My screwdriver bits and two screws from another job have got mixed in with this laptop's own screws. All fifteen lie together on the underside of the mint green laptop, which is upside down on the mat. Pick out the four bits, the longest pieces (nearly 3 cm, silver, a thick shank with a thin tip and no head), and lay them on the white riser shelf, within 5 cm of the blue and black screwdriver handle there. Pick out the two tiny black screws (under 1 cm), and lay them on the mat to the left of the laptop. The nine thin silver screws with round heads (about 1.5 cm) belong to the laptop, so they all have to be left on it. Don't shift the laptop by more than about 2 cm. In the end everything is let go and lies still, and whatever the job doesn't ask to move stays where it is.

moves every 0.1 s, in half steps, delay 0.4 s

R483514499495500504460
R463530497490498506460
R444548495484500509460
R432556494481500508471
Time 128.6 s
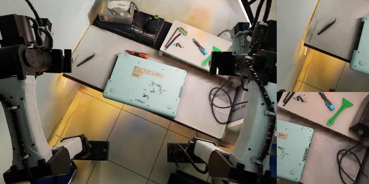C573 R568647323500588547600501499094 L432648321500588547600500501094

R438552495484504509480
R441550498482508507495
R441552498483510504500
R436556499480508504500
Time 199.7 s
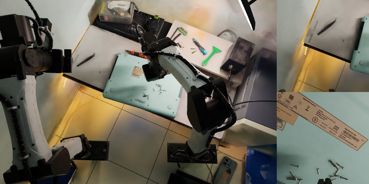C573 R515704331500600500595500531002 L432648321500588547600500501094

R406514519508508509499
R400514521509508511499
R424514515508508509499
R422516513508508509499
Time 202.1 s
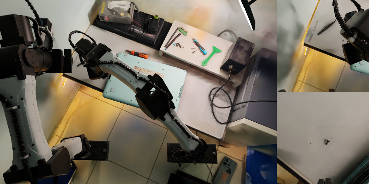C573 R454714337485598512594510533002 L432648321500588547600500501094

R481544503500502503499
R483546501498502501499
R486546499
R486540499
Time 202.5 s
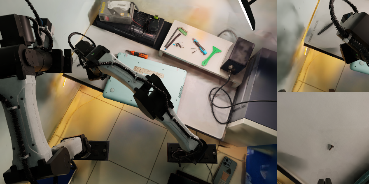C573 R453716338484598513594511533002 L432648321500588547600500501094

R484528500
R483522501
R483522501
R484520500
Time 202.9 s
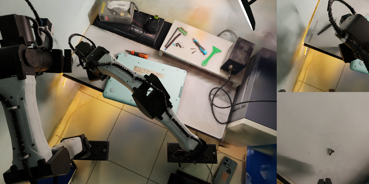C573 R452719338485598512594510533002 L432648321500588547600500501094

R487516498
R492506499
R496500501
R502502499
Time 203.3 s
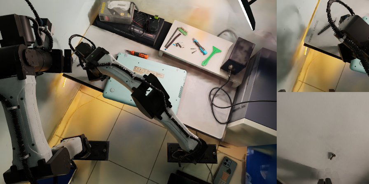C573 R452721338485598512594511532002 L432648321500588547600500501094

hold
hold
R503502497
R503502497
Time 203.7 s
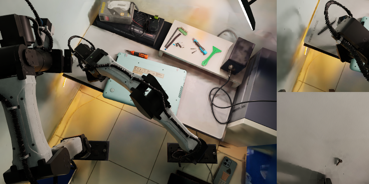C573 R450722338484598513594512532002 L432648321500588547600500501094

R504502499
R504502499
R503502497
R503502497
R503502497499500498514
R503502497499500498509
R503502497499500498505
R504502499
R503502497
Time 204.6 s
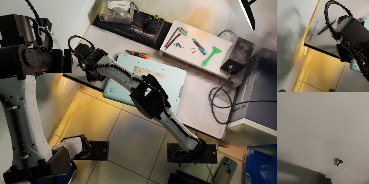C573 R450722338483598513594512532003 L432648321500588547600500501094

R504502499
R503502497
R500488500501500502500
R498474501503500503500
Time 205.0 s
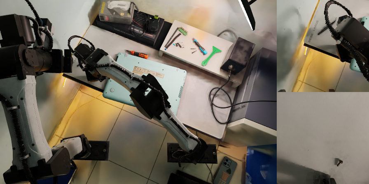C573 R450722338483598513594512532010 L432648321500588547600500501094

R495458504505500506500
R492442506508500509500
R491428508510500512500
R489414509512500514500
R504396507512494511500
R517382504512486508500
R547390500511480501500
R571404495510474497500
R587424492506474492500
R597438500506474492500
R596444502506474492500
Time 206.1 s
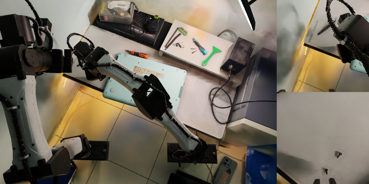C573 R450716338481597515593513534010 L432648321500588547600500501094

R598446498506472492500
R566444504509476498500
R565444503509476498500
R574446501507474496500
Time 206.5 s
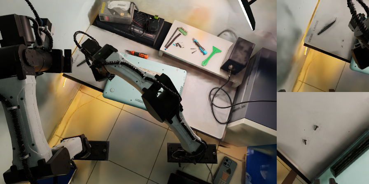C573 R463711335486598512590507544010 L432648321500588547600500501094

R593450495505472493500
R574450501506478498500
R575450499506478498500
R579454494505474496500
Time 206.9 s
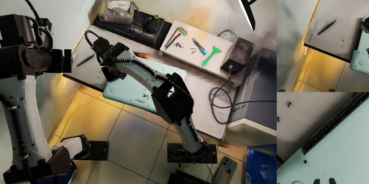C573 R474709334490599510585503552010 L432648321500588547600500501094

R595456488502472493500
R576456494502478496500
R577456492502476496500
R582460488500474494500
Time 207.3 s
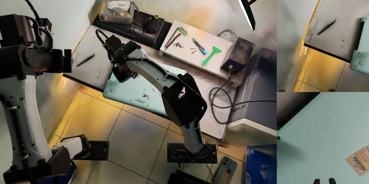C573 R485707333493599508580501560010 L432648321500588547600500501094

R597462481498470494500
R578460487499476496500
R572462486500476497500
R564468485500474497500
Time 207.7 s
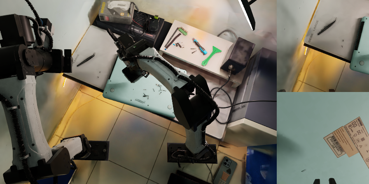C573 R496705332496600506574499567010 L432648321500588547600500501094

R567472480497476497500
R564472485499478498500
R552472487500482500500
R537480487500482500500
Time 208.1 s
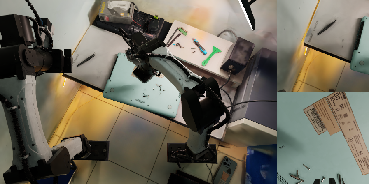C573 R507704331499600503568499573010 L432648321500588547600500501094

R525486487500484500500
R519490489500484500500
R518494490501486502500
R516494494503488500500
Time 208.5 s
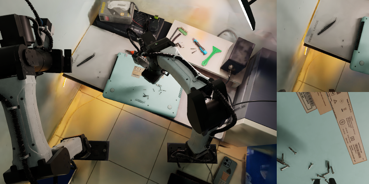C573 R515704330500600500562500578010 L432648321500588547600500501094

R516498497504488502500
R513492502505490503500
R511488507508492504500
R508484509508496504500
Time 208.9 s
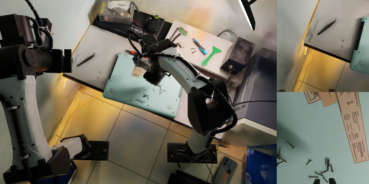C573 R517705328502600498558501582010 L432648321500588547600500501094

R508484509508496504500
R508484509508498504500
R508482509508498504500
R506482508508498504500
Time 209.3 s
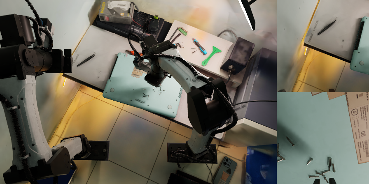C573 R518707327503600496555502584010 L432648321500588547600500501094

R502484506507498502500
R501488504
R501496502
hold
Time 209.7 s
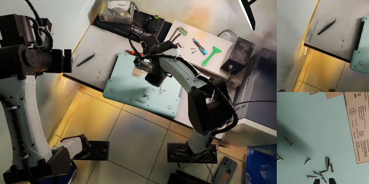C573 R518707327502600497554501584010 L432648321500588547600500501094

hold
R500516500
R500532500
R502542499
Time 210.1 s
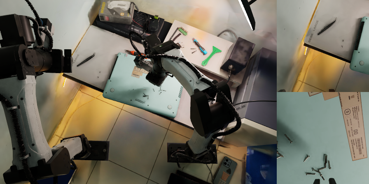C573 R519705328501600499554500584010 L432648321500588547600500501094

R500544503
R498540507
R498536507
R498534504
R500536503
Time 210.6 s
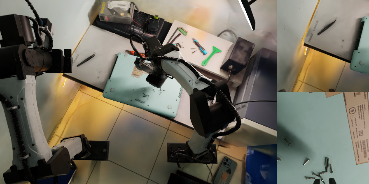C573 R519708327501600499554500584010 L432648321500588547600500501094

R501538502
R502540499
R502542499493500498500
R502536499493500498500
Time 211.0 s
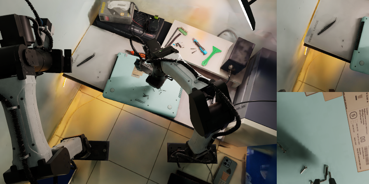C573 R519711328500600501554499584010 L432648321500588547600500501094

R503532497493500498500
R503526497495500497500
R502526496493500495500
R502524496493502495500
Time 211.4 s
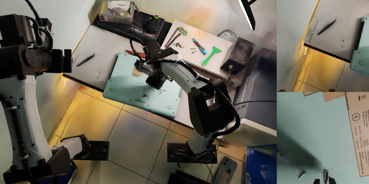C573 R519713328500600502553499584010 L432648321500588547600500501094

R502524496492502496500
R502520496493500498500
R499510498
hold
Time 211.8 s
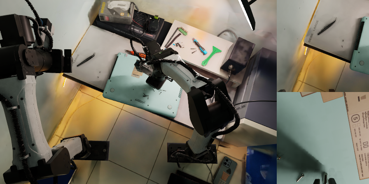C573 R519714328500600502553499585010 L432648321500588547600500501094

hold
R500500500500500500490
R500500500500500500490
hold
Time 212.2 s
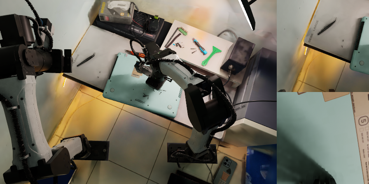C573 R519717328501600499553500585010 L432648321500588547600500501094

hold
hold
R500482500
R500464500
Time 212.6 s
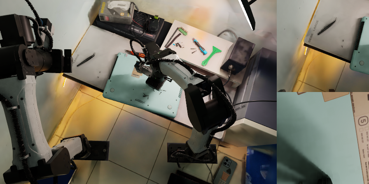C573 R519717328501600499553500585003 L432648321500588547600500501094

R500434500
R500408500
R502420496
R505440488
R510460481
R508466485
R505466490
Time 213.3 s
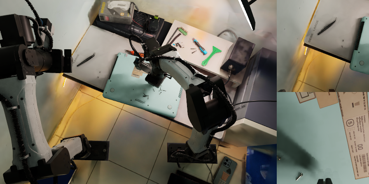C573 R518711330500600500553500585003 L432648321500588547600500501094

R504466492
R502468496
R502476499
R500490500
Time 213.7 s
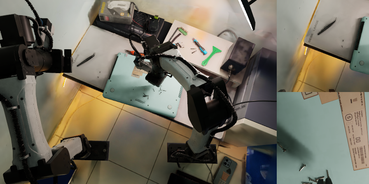C573 R519709329502600498553501585003 L432648321500588547600500501094

hold
R500504500
R500504500
R498504501
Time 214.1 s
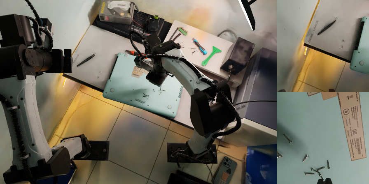C573 R519705328501600500553500585003 L432648321500588547600500501094

R498504501
R500504500
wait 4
R514496517501498502498
R527490532503496500498
R541480552504494502498
R547474562504490502498
R545482553500488500498
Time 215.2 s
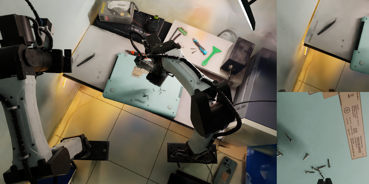C573 R519704328501600499553500585003 L432648321500588547600500501094

R548492548497486497498
R550496547495484497498
R553494550496484495498
R555496556497484497498
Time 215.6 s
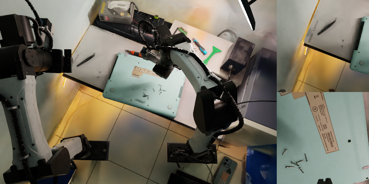C573 R526699337499600505554496584003 L432648321500588547600500501094

R556500554497484497498
R555504556497484497498
R555508556496484495498
R555510556496484495498
